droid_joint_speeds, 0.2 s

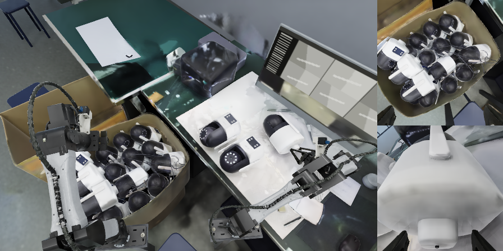R joints -69 145 113 -81 -69 -85, 299 -567 70, 82 47 -33, 29 -83 -47, 68. L joints 12 76 98 -83 5 11, 274 276 312, 48 1 -88, 0 -100 -2, 93. Camera -126 -44 981, 55 -3 -83, -7 -100 -1

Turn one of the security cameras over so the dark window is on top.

[0.00, -0.01, -0.02, 0.02, 0.00, 0.00, 0.27, 0.00, 0.00, 0.00, 0.00, 0.00, 0.00, 0.00]
